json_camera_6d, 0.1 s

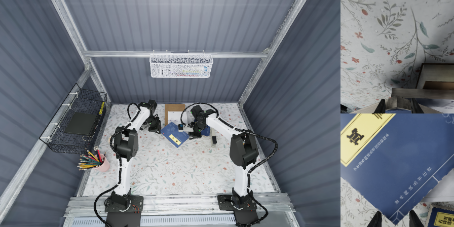R 132 151 924, -34 60 73, 6 -76 65, 30. L -75 121 959, 36 64 68, 5 -74 67, 30. Camera 913, 0 -63 -78
{"right": {"position": [0.132, 0.151, 0.924], "rotation": [-0.940, -0.258, -0.223, 0.056, -0.760, 0.647], "gripper": 0.030}, "left": {"position": [-0.075, 0.121, 0.959], "rotation": [-0.930, 0.210, 0.302, 0.050, -0.741, 0.669], "gripper": 0.030}}

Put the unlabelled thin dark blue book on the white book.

{"right": {"position": [0.109, 0.129, 0.919], "rotation": [-0.889, -0.274, -0.368, -0.007, -0.794, 0.608], "gripper": 0.028}, "left": {"position": [-0.041, 0.117, 0.944], "rotation": [-0.895, 0.236, 0.379, 0.094, -0.730, 0.677], "gripper": 0.028}}
